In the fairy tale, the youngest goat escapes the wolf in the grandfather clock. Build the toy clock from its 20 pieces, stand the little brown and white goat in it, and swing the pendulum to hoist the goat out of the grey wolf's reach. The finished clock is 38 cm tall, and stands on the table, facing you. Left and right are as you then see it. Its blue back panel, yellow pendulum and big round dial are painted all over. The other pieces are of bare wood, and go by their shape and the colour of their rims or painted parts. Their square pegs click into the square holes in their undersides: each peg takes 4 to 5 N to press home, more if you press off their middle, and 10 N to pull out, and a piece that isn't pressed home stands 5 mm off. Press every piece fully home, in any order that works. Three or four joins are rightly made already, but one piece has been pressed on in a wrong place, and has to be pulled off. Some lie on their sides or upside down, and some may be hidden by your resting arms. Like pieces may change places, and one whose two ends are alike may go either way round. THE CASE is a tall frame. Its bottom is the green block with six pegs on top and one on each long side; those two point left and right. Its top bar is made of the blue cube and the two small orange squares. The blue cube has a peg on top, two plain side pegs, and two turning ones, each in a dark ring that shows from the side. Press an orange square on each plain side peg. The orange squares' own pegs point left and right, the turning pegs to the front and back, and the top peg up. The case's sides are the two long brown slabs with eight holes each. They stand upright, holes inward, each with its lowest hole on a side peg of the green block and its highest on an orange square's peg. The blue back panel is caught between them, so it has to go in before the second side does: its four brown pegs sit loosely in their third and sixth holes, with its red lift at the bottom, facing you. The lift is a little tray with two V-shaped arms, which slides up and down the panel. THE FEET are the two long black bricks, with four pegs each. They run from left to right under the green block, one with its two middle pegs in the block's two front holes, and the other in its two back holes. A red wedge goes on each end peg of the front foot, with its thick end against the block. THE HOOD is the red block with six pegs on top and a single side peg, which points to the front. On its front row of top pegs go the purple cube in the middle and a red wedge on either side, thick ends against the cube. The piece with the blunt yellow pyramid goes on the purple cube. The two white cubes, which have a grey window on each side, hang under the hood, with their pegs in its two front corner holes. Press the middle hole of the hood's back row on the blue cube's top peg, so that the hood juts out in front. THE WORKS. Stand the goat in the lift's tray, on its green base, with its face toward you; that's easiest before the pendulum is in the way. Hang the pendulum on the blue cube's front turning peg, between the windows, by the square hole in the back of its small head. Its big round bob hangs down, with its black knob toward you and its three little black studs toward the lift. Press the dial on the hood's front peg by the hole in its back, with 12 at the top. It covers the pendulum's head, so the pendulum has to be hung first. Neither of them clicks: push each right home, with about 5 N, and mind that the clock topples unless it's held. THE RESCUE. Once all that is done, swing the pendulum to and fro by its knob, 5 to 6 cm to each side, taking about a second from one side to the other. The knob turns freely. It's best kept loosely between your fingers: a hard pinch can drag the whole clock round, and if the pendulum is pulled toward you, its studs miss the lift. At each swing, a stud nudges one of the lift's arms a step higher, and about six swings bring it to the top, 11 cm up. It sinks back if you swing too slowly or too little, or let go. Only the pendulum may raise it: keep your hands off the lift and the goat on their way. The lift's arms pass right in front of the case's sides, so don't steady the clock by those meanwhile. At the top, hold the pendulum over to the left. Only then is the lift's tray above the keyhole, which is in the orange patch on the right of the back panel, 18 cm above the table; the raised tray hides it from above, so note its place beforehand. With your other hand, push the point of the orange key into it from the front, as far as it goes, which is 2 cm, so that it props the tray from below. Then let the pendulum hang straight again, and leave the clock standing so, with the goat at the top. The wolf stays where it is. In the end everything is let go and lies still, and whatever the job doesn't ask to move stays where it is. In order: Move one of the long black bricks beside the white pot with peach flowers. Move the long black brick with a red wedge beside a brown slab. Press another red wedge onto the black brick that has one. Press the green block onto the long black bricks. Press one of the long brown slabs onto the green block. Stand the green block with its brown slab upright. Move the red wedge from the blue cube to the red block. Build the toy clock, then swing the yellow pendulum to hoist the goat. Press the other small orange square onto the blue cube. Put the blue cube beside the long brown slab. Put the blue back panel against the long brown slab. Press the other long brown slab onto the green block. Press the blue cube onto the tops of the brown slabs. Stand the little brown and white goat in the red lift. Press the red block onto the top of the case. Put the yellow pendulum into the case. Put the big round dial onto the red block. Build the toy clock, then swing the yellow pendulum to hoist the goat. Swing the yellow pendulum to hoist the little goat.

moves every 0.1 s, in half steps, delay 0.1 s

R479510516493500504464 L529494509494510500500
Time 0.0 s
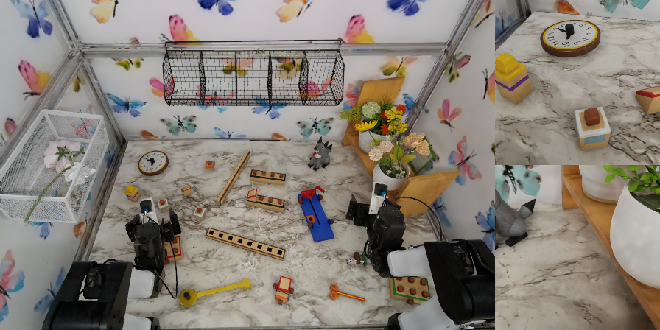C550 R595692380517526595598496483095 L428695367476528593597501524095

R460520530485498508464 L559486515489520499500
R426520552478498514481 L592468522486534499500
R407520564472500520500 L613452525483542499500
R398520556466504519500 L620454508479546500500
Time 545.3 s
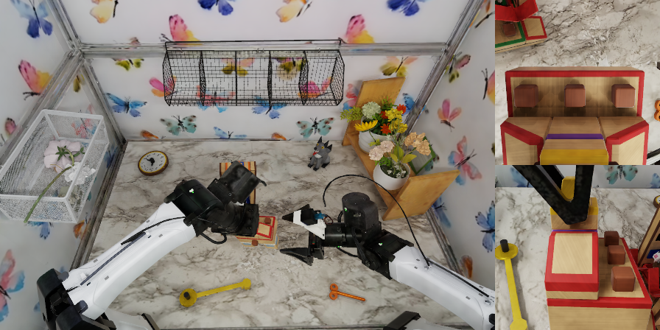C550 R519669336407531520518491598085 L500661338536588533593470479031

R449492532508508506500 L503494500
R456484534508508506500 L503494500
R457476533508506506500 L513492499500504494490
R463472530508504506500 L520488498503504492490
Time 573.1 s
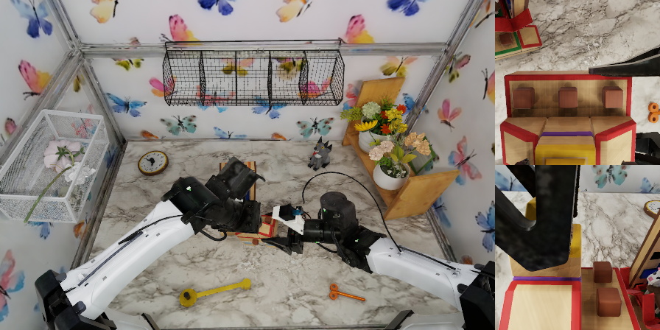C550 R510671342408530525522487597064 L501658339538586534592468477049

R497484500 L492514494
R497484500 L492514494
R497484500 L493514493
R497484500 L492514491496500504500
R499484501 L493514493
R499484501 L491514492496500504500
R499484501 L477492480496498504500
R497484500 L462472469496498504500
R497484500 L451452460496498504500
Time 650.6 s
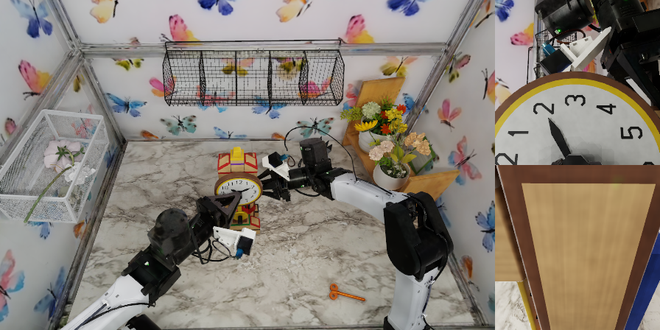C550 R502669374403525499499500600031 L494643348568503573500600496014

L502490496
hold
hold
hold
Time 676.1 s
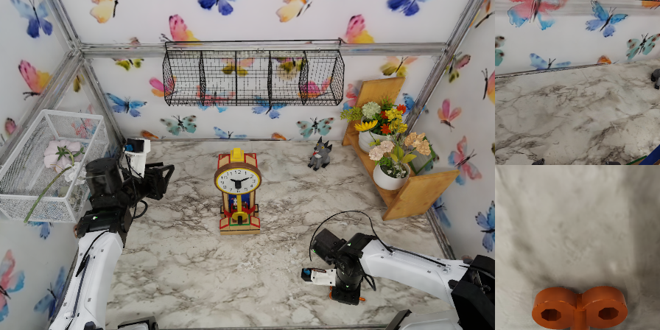C550 R566716315515599500528495596031 L446647374542529586591480463032

R499508499
R499506501
R500506500
R500506500
R497506500
R497506500
R499506501
R500506500
R499506501
R499506501
R499506501
R497506500
R499506499
R499506499
R500506500
R500506500
R500506500
R499506499
R499506499
R499506499
R500506500
R500506500
R499506501
R499504501
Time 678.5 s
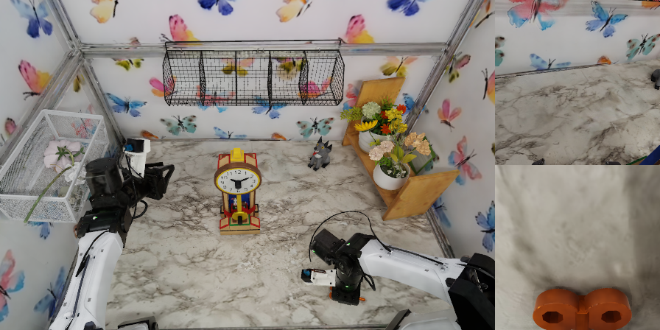C550 R567717314516599499528496596031 L446647374542529586591480463033

R499504501
R499504501
R497504500
R497504500
R499504501
R499504501
R499504501499498501469
R497504500499498501469
R499504501499498501488
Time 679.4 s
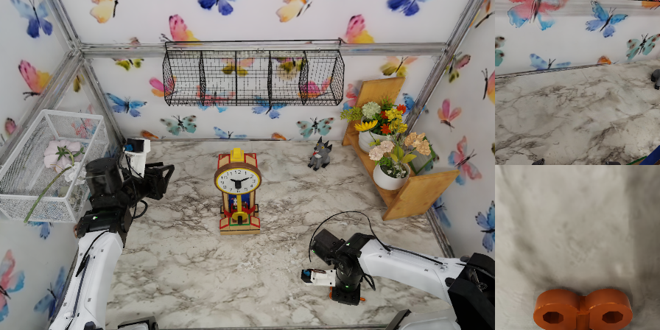C550 R567717314516599499527496596010 L446647374542529586591480463033

R499504501499498501494
R499504501499498501494
R499502501500498503494
R499502501
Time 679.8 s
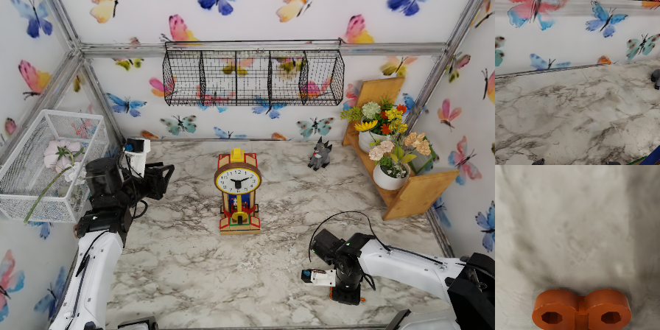C550 R567717314516599499526497596007 L446647374542529586591480463033

R499504501
R499504501
R497504500
R497504500
R497504500
R497504500
R497502500
R497502500
R497502500
R497502500
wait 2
R499484499499500499494 L503536500493494501508
R502464496495500497494 L506570500486488502508
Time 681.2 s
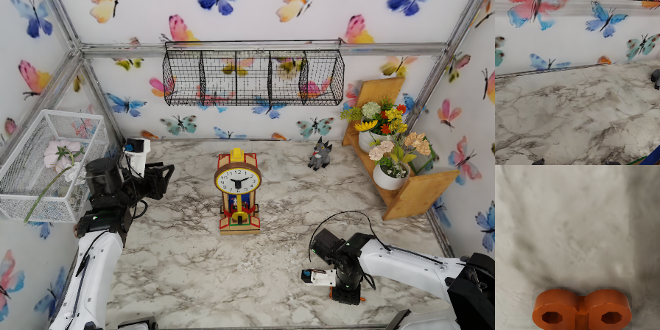C550 R567717314516599499526497597007 L446647374541529586591480463034

R493442495496502501494 L516618497473480505500
R486426494496502504494 L523652493463474506500
R451424523504510523494 L519658486458468510500
R420426552510518539494 L507652481462462515500
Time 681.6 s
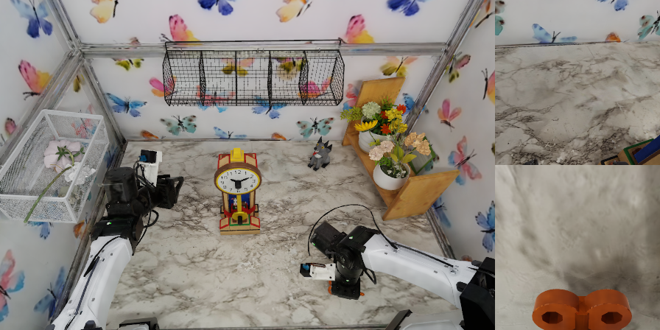C550 R564709317512599501526496596007 L451661372536540585593478471040

R406436578517528552494 L499646474465460521500
R404444591519536558494 L495646467466458525500
R409446600520540562494 L482634462475452533500
R410440607520540565494 L468622458482446540500
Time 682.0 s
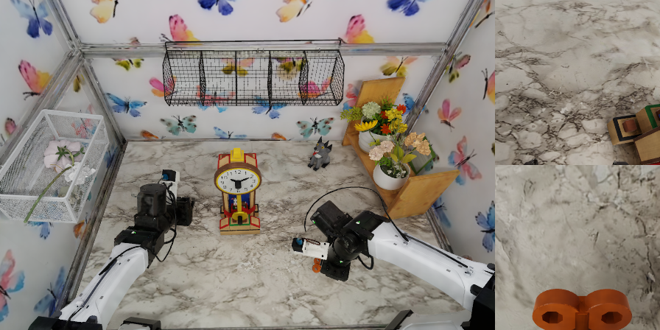C550 R552700328490599510538494592007 L455681368521556580598483487040

R413428615523538568494 L473604449497442545500
R415416621526536571494 L481588442508442549500
R425400623527534572494 L503556441527448543500
R432384625528530574494 L513526446542452535500
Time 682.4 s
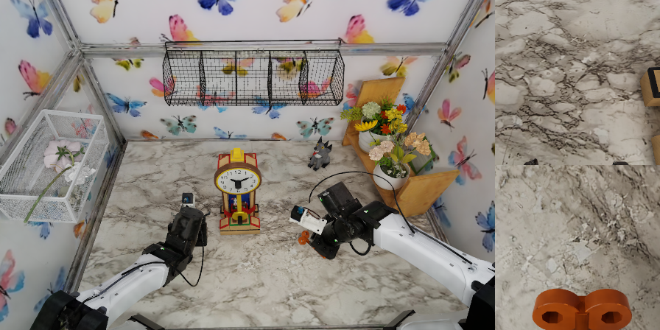C550 R543691343465590525556499583007 L460697359495561579600503503040

R442368624530526573494 L543494451551464519500
R449358620531522571494 L568474456554476503500
R460350611534516569494 L589456464549488489500
R470344604536512567494 L605440474545496479500
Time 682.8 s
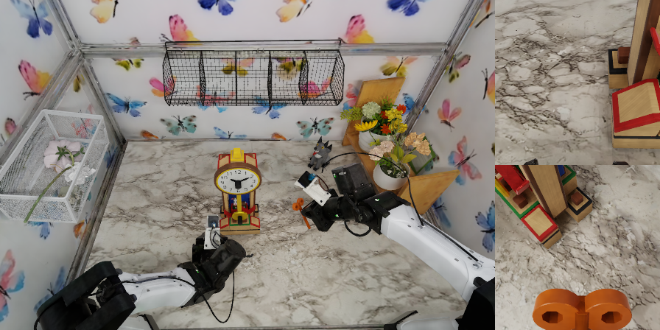C550 R538676360445571543567508574007 L474699350487544589599511509040

R485344594535510563494 L593438484537498478500
R496344586533510559494 L576450486529500485500
R504362571528510550494 L542476487519498497500
R508378560523508541494 L523494487511500506500
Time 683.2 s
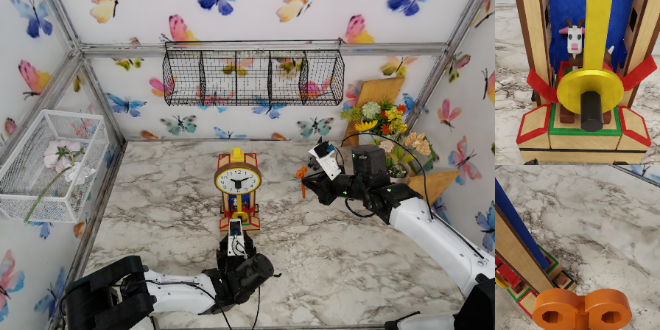C550 R538658373433548557570516570007 L492690348497529596600496505040

R505408544517506531494 L505502490506498510500
R504430534511504525494 L496506493505496512500
R499450523507502517494 L490508495503494513500
R498460518506500513494 L489510494502494514500
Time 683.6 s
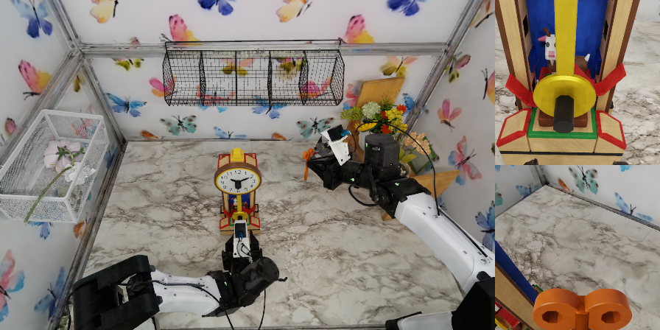C550 R541649379431537562571521567007 L496689347499526596600493503040

R495462515509500510494 L486516494502496514500
R494464514508500509494 L484526491502496514500
R500474508509500508494 L482526492502496514500
R507484505509500508494 L481526490501496516500
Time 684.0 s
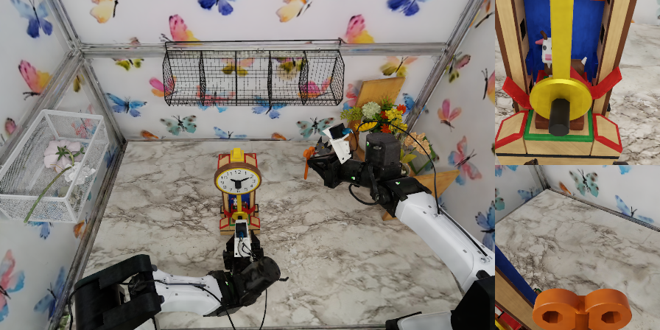C550 R541648379430536562571522567007 L496688347499525597600492504040

R505484503509500508494 L478524490501496516500
R503484503508500506494 L477524489499496517500
R497474503509500508494 L477524489499496517500
R497468503509498508494 L477524489499496517500
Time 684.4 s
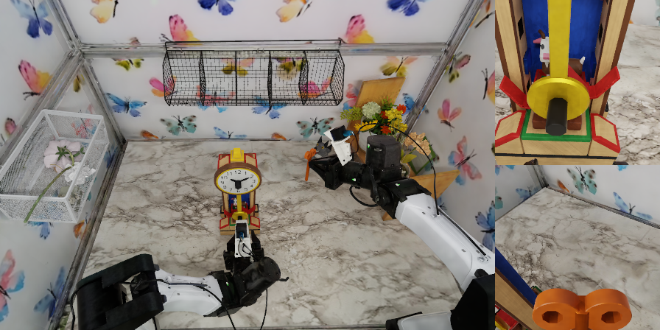C550 R542650379430536562571523567007 L497688347499525597600491504040

R497470503509498508494 L477524489500496518500
R497472503508500506494 L477524489500496518500
R497472503508500506494 L477524489499496517500
R497472503508500506494 L475524490499496517500
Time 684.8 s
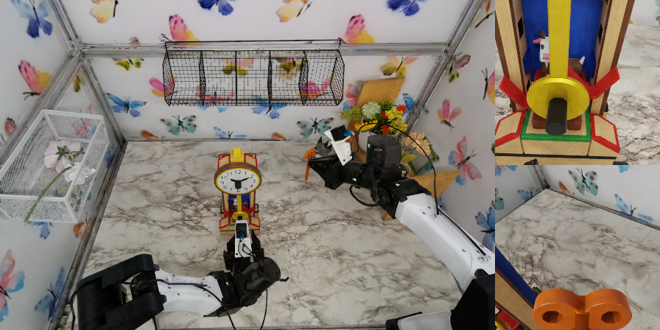C550 R542649379430536562571523567007 L497688347499525597600491503040

R497472503508500506494 L475524490500496518500
R497472503508500506494 L477524489500496518500
R497472503508500506494 L477524489499496517500
R499474501508500506494 L478524490499496517500
R499476501507500505494 L478524490499496517500
R500482500505500503494 L478524490499496517500
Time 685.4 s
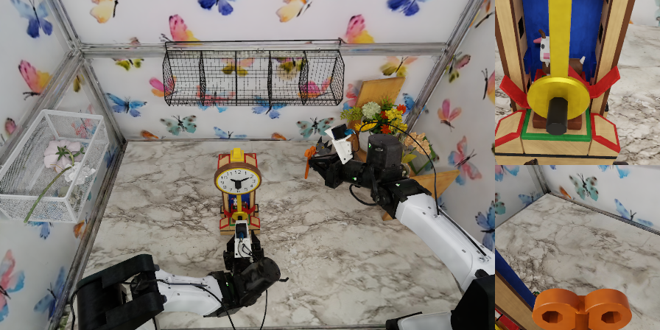C550 R542648380429533562570523567007 L497689347499525597600491503040

R500490500 L478524490499496517500
R500492500 L478524490499496517500
R500494500 L479522492499496517500
R500494500 L483518493499496514500
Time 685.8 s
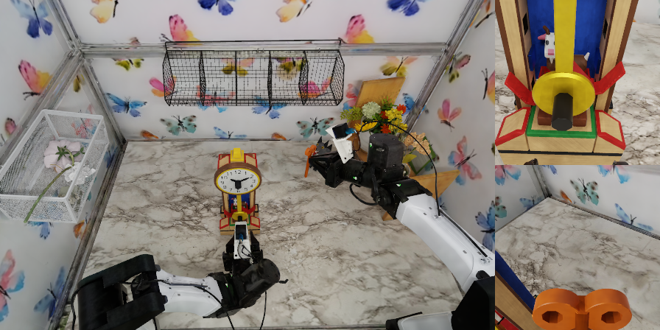C550 R541647380429532563570523568007 L495690347498525597600494504040

R500494500 L489510497500498508500
R500494500 L493504498500498506500
R500494500 L493504498
R500494500 L496504498
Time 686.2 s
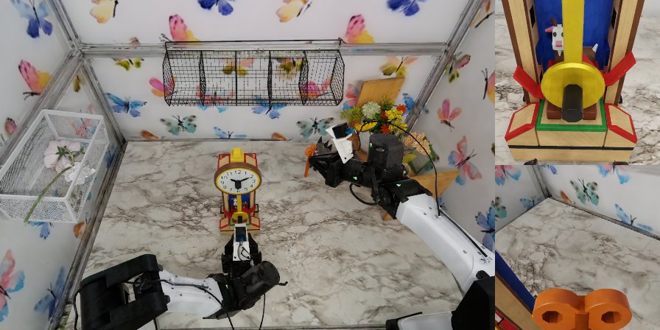C550 R541647380429532563570523568007 L494691346496525597600497505040

R500494500 L496502498
R500494500 L496502498
R500494500
R500494500
R500496500
hold
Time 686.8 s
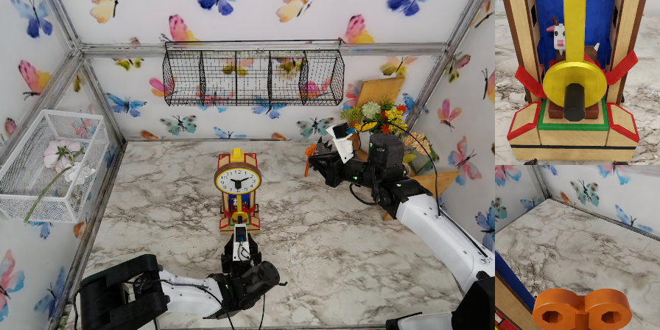C550 R541646380429532563570523568007 L494691346495525597600498505040

hold
hold
hold
L502502511
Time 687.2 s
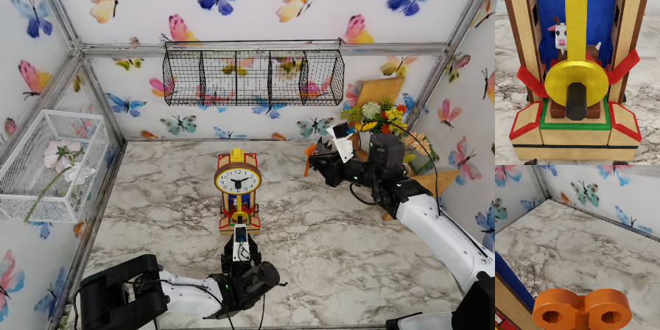C550 R541646380429531563570522568007 L494691346495525597600499506040

L503504524
L505504533
L508500539
L510494539502504496500
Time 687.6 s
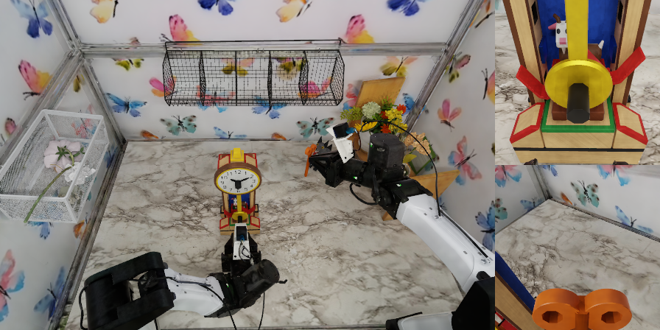C550 R541646380429531563570522568007 L493693348493525597600501507040

L515490541502506493500
L515490541502506493500
L516490539500506494500
L517490531500506494500
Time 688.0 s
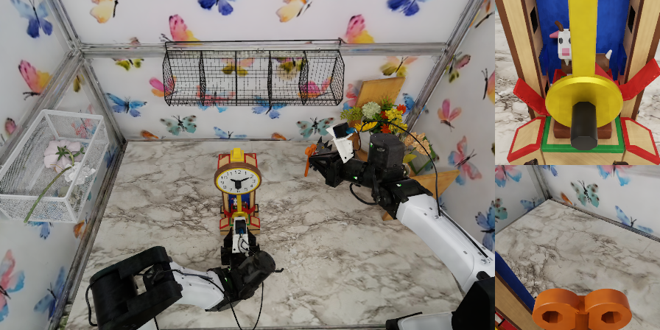C550 R541646380429531563570522568007 L492693353493525597600502507040

L518486529502508493500
L518484529503506492500
L518486532503506492500
L517488528502506493500
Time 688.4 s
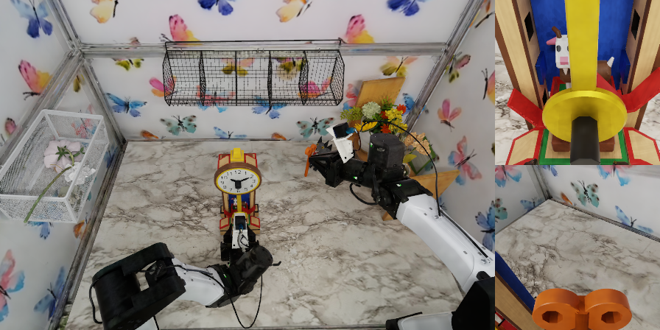C550 R541646380429531563570522568007 L492693356493525597600502507040

L520486522502506493477
L519482518502506490477
L519484515502504490487
L516484515503504492500
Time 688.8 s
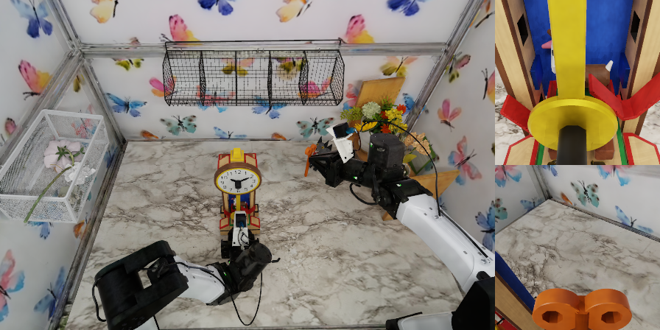C550 R541646380429531563570522568007 L493694357494525597600503506018

L515484514503504492500
L515486514502504493500
L515488514502504493500
L515488514502504493500
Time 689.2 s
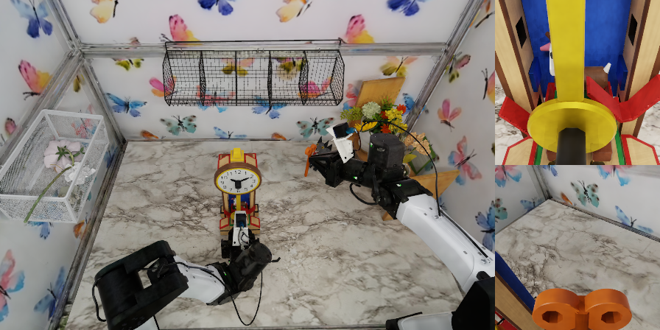C550 R541646380429531563570522568007 L493693357494525597600502505017

L511484512502504493500
L508482509502502493500
L508482509502502493500
L508482509502502493500
L509480510500502492500
L509480510502502490500
L509482510502502490500
L508484509503502492500
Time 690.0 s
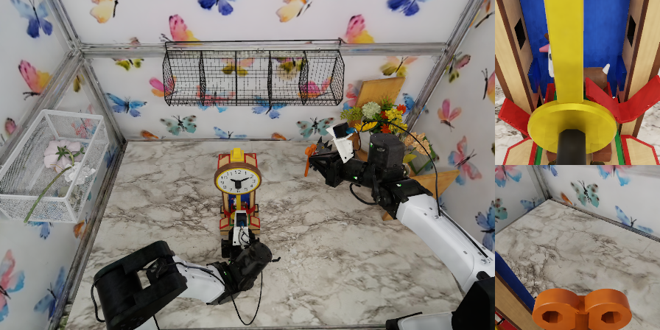C550 R541646380429531563570522568007 L493693357494525597600503505017

L508484509502502493500
L508484509502502493500
L508484509503502492500
L508484509503502492500
L508484509503502492500
L508484509502502493500
L508484509502502493500
L508484509502502493500
L507484507502502493500
L507486507502502493500
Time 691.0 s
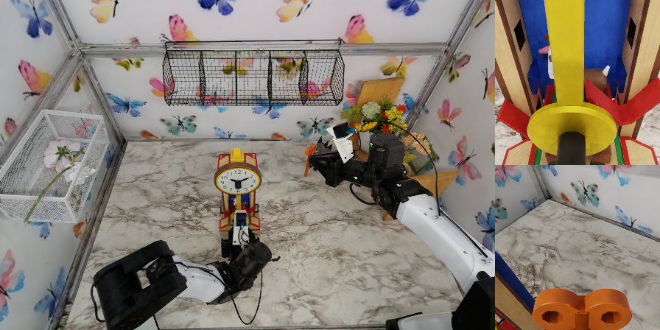C550 R541646380429531563570522568007 L493693357495525597600502505017

L508486506502502493500
L508486506502502493500
L508486506502502493500
L508486506502502493500
L507486507502502493500
L507486507502502493500
L507488505503502495500
L507488505
L507490505
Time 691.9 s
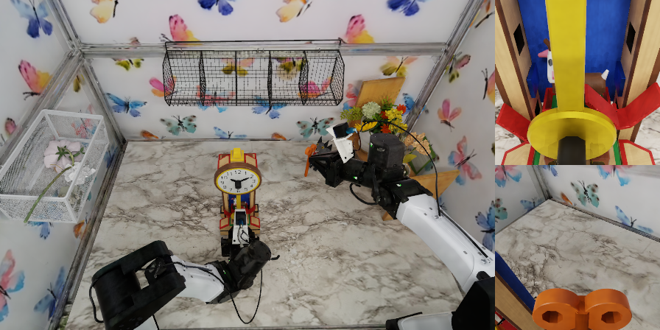C550 R541646380429531563570522568007 L493692358495525597600501505017

L505492503
L505492503
L505492503
L505492503
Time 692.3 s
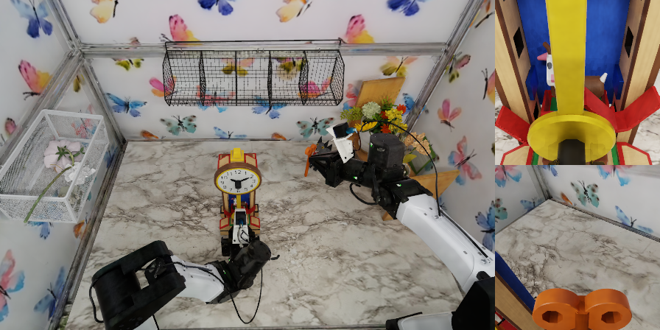C550 R541646380429531563570522568007 L493692358496525597600500505017

L505492503
L505492503
L505492503
L505494503
L503494503
L501496501
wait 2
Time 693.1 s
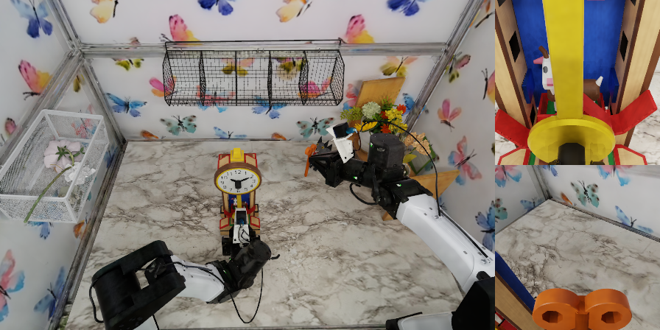C550 R541646380429531563570522568007 L494691358496524597600499504017

L513498499499502499500
L524496497500504497500
L544496495500508497500
L555500496500510497500
L567500494500512497500
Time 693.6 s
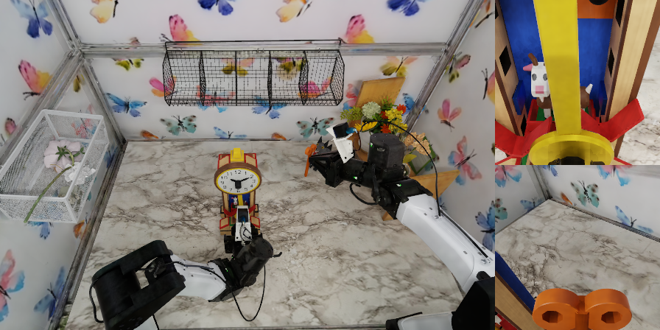C550 R541646380429531563570522568007 L497689359497523597600497503017

L573500494500512497500
L563500492500510497500
L547506493499508499500
L503518492497502503500
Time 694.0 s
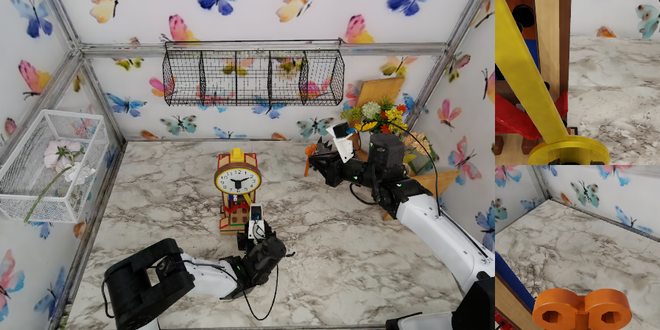C550 R541646380429531563570522568007 L507686359503521598600493498017

L469526493495498507500
L438534491494494511500
L416538487492490512500
L396526491494486508500
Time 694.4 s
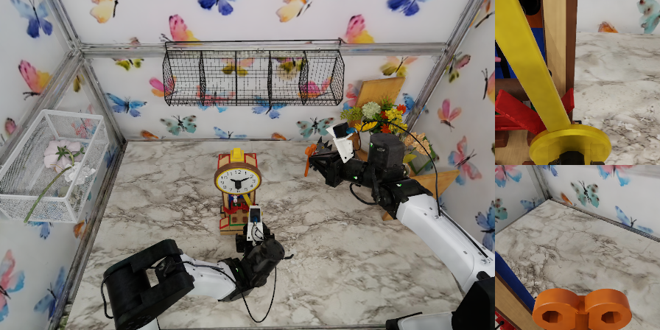C550 R541646380429531563570522568007 L503688358502522597600495499017

L383520492495482507500
L386510492497480503500
L397502490499482501500
L418502492500484500500
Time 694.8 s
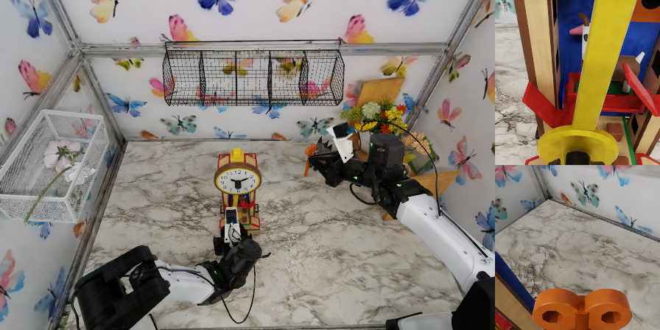C550 R541646380429531563570522568007 L487688358494523597600496507017

L431508492500486503500
L479520495495496507500
L517526498494502508500
L552530499494508511500
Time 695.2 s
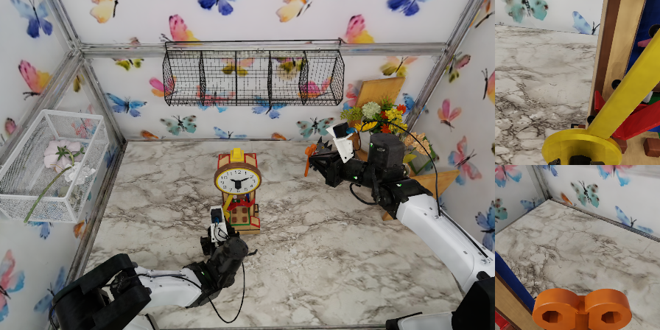C550 R541646380429531563570522568007 L480686358490522597599493512017

L578534500492512512500
L598526496494516508500
L606518496498518504500
L601508496500516500500
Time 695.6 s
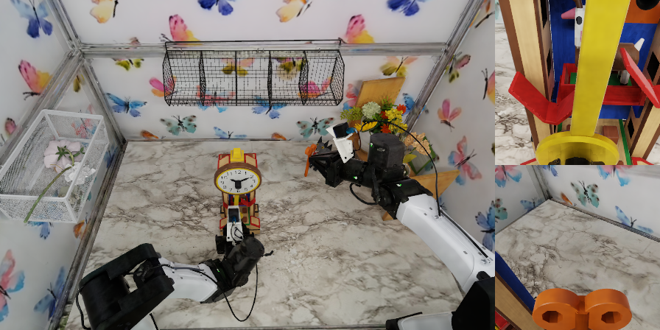C550 R541646380429531563570522568007 L492689359496523597600497505017

L595504496501514499500
L575498494502510496500
L560498492502508496500
L509508492499502501500
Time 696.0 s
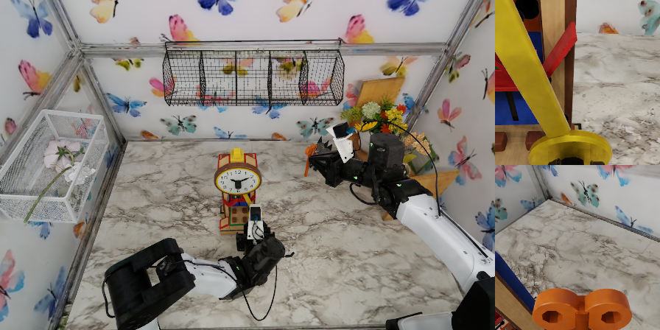C550 R541646380429531563570522568007 L506687359503521598600494498017

L469520493497496505500
L434530492495492510500
L413534489494490511500
L391524492494484508500
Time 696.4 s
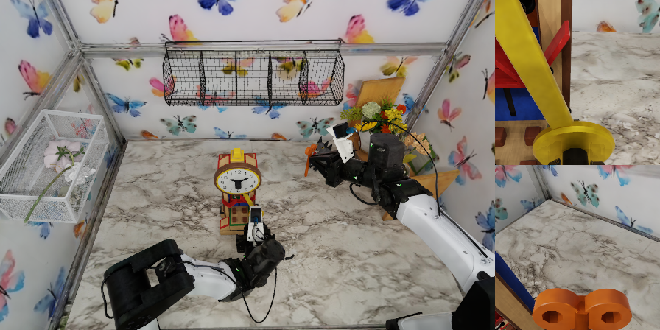C550 R541646380429531563570522568007 L503688358502522597600495499017

L386518492495482507500
L390508491497482503500
L397506490499482501500
L418506490499486501500
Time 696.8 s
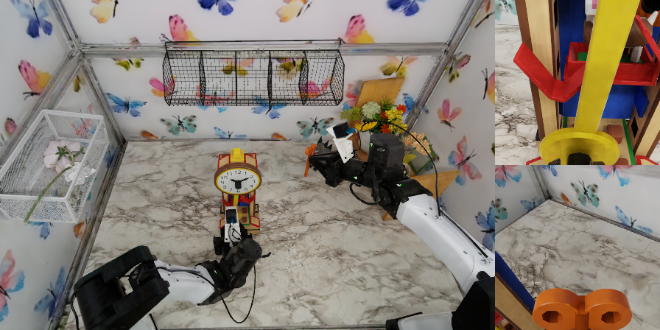C550 R541646380429531563570522568007 L487688358494523597600496508017

L434508492499488501500
L480518496497496505500
L520526498494502508500
L555534499492510512500
